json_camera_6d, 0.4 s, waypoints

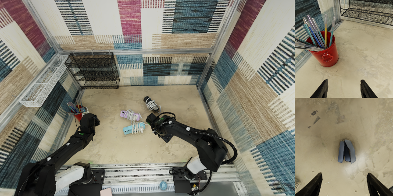R 112 244 839, 20 42 89, 72 55 -42, 73. L -394 135 855, -39 -32 86, 90 -32 29, 52. Camera 890, -1 -63 -78
{"right": {"position": [0.112, 0.244, 0.839], "rotation": [0.664, -0.724, 0.187, 0.720, 0.551, -0.423], "gripper": 0.073}, "left": {"position": [-0.394, 0.135, 0.855], "rotation": [-0.183, -0.892, -0.413, 0.901, -0.320, 0.293], "gripper": 0.052}}

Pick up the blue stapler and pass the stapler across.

{"right": {"position": [0.114, 0.246, 0.833], "rotation": [0.669, -0.718, 0.192, 0.709, 0.538, -0.455], "gripper": 0.072}, "left": {"position": [-0.394, 0.124, 0.845], "rotation": [-0.194, -0.876, -0.441, 0.894, -0.343, 0.288], "gripper": 0.051}}
